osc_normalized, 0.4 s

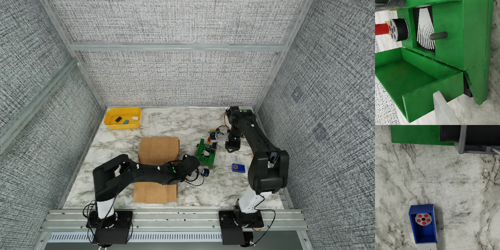R 304 -280 155, 0 -1 -100, 97 -23 0, 36. L 282 -83 74, 74 -33 -59, -54 24 -81, 0. Camera -125 -52 873, 63 -1 -78, 0 -100 0

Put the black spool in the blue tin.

[0.215, 0.240, 0.055, 0.004, -0.032, -0.034, 0.13, 0.000, 0.000, 0.000, 0.000, 0.000, 0.000, 1.00]
